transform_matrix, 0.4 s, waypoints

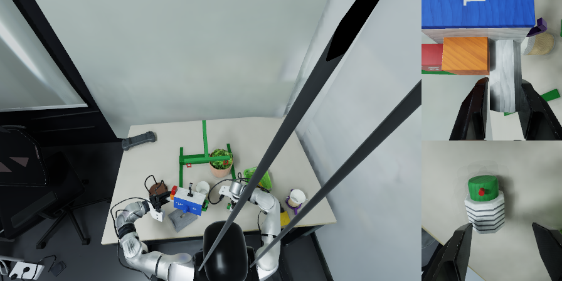R 291 -103 53, -2 -5 -100, 88 -48 1, 57. L 297 208 188, 50 -82 -28, -32 13 -94, 24. Camera -59 41 1023, 62 -3 -78, -6 -100 -1
right matrix: 0.479 0.877 -0.017 0.291 0.876 -0.480 -0.045 -0.103 -0.048 0.006 -0.999 0.053; gripper: 0.057
left matrix: -0.807 -0.321 0.496 0.297 -0.556 0.128 -0.821 0.208 0.200 -0.938 -0.282 0.188; gripper: 0.024

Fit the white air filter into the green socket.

right matrix: 0.457 0.877 0.148 0.285 0.841 -0.480 0.248 -0.104 0.289 0.011 -0.957 0.056; gripper: 0.066
left matrix: -0.807 -0.320 0.496 0.297 -0.556 0.128 -0.821 0.208 0.199 -0.939 -0.282 0.188; gripper: 0.000
